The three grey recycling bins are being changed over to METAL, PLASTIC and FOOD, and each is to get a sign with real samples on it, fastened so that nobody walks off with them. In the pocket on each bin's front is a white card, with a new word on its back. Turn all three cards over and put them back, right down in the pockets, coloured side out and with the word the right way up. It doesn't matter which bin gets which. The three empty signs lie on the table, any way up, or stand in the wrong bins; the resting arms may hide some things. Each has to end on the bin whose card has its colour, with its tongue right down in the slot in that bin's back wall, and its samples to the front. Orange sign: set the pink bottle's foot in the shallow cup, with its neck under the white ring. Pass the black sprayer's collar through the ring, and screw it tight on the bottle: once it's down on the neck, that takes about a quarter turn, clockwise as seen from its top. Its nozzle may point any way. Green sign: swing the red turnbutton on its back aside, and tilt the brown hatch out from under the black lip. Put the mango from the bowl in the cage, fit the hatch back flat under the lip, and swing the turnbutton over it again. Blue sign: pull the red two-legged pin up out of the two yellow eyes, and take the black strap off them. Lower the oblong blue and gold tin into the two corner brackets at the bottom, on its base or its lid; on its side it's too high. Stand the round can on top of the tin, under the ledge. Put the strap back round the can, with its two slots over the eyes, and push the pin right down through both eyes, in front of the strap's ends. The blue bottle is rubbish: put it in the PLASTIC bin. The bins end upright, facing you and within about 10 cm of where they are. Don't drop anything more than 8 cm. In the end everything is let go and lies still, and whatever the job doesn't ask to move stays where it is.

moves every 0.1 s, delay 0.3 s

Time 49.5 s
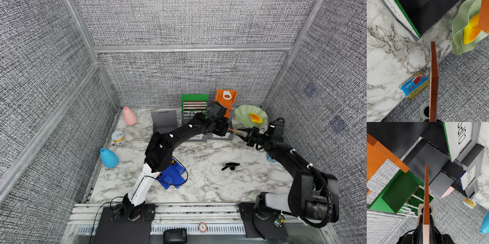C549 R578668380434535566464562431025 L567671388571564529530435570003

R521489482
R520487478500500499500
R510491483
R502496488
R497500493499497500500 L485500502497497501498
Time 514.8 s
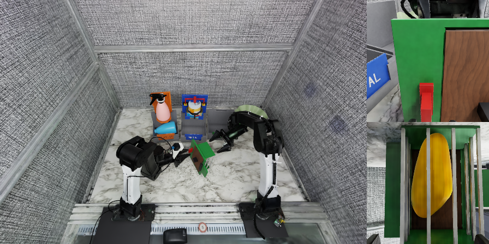C549 R544687369415538463539497408079 L513691361592514536537499407026

L506501507
L503500506
L500500505
L499500504
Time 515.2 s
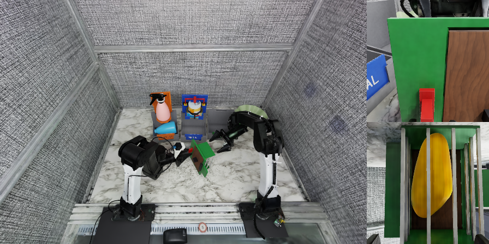C549 R544687369415538463539497408079 L515692362592514536537499407026

L499500503
L499500503
L499500503
L499500502
hold
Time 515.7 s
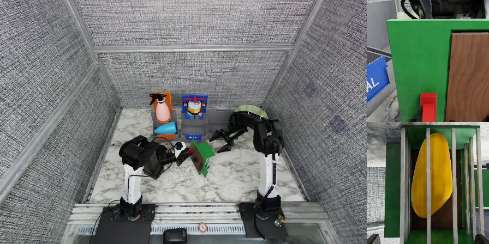C549 R544688369415538463539497408079 L515692363592514537538499407026

hold
L500499500500500500495
L500499500500500500495
L500499500500500500490
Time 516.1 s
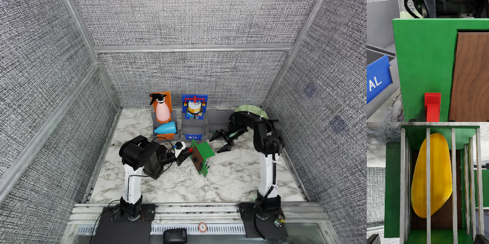C549 R544688369415538463539497408079 L515692364591514539539499408026

L500499500500500500490
L500499500500500500491
L500499500500500500493
L500499500500500500495
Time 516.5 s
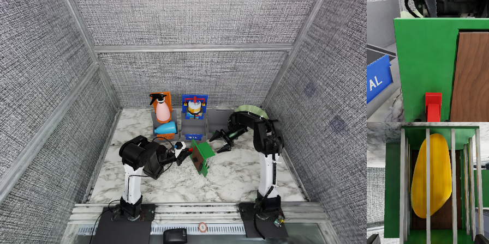C549 R544688369416538463539497408079 L515692364591514539539499408014

L500499500500500500495
L500499500500500500495
L500499500500500500495
L500499500500500500505
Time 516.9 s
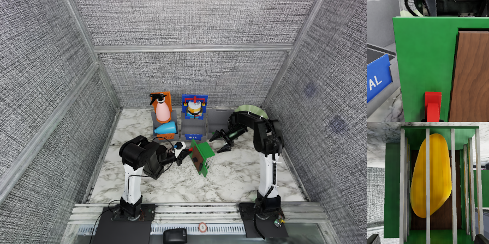C549 R544688369416538463539497408079 L515692364591514539539499408008

hold
hold
hold
hold
hold
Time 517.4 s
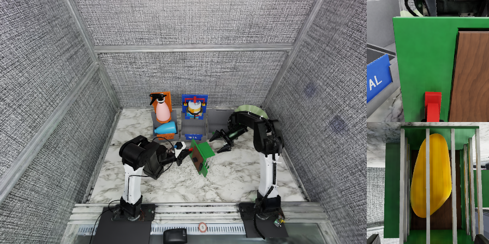C549 R544688369416538463539497408079 L515692364591514539539499408008

hold
hold
hold
L500499500521503508500
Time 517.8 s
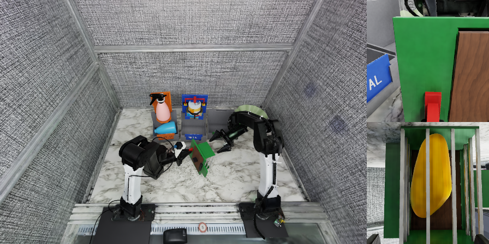C549 R544688369416538463539497408079 L515692364591514539539499408008

L500499500541505517500
L500499500558507525500
L500499500568508529500
L500499500572509531500
L499502500576509534500
L494514506579504538505
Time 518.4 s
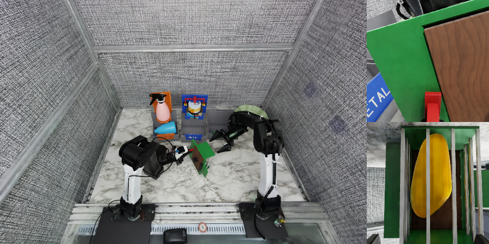C549 R544688369416538463539497408079 L516692362591514538530540413008

L490523512584500541500
L489529514569496537505
L488534515554493533500
L487539516540491529505
